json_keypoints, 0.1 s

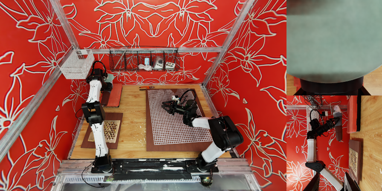R 349 -77 195, 35 93 -2, -4 -1 -100, 34. L 558 375 149, 48 -4 -87, -4 -100 3, 58. Camera -136 63 872, 65 1 -76, 0 -100 -1
{"right": {"points": [306.4, -189.4, 197.2, 349.9, -77.0, 221.6, 347.9, -77.5, 167.5]}, "left": {"points": [499.6, 379.9, 254.0, 556.2, 335.8, 150.3, 559.2, 413.3, 147.9]}}

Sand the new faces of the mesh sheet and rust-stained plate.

{"right": {"points": [306.5, -189.4, 197.0, 349.9, -77.0, 221.4, 348.0, -77.5, 167.7]}, "left": {"points": [502.6, 381.1, 252.0, 560.8, 357.2, 148.1, 562.2, 394.7, 147.1]}}
